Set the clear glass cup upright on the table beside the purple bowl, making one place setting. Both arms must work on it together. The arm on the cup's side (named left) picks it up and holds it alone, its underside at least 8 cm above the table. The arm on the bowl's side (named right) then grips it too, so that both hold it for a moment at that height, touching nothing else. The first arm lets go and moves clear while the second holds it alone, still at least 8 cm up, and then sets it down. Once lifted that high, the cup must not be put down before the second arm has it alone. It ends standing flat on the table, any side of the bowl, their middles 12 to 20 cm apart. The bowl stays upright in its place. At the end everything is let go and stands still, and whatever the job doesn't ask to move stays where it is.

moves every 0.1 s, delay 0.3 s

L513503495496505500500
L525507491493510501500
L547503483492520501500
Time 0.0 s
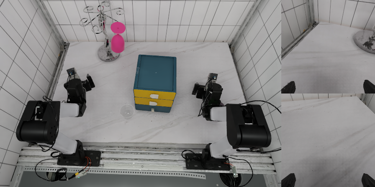C561 R586704375521543588597498477095 L413696385474533591596495529094

L562498476492527502500
L573495466492536502500
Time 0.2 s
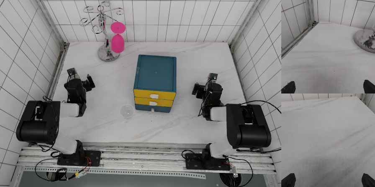C561 R586704375521543588597498477095 L414697385476534591596495528094

L578494460493541503500
L574499452493544503500
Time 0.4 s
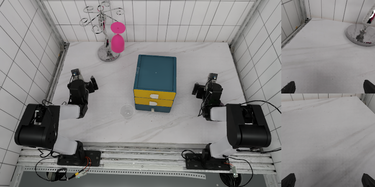C561 R586704375521543588597498477095 L422696382484537592598496518094

L571503447493545504500
L564508442493544504500
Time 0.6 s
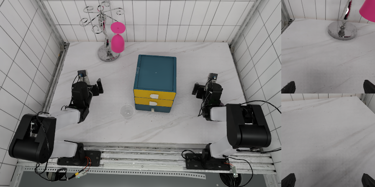C561 R586704375521543588597498477095 L433693377501537593600497501094

L560510438493543504500
L554514433494541504500
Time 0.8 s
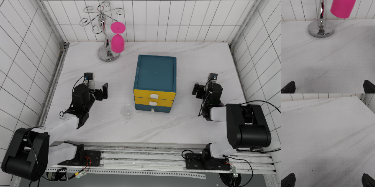C561 R586704375521543588597498477095 L444690369520538590598498479094

L549517429495539504500
L538519434496532504500
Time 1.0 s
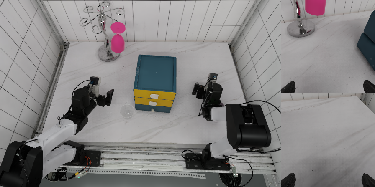C561 R586704375521543588597498477095 L453689361538539584591499459094

L528518441497525503500
L518512457500517502500
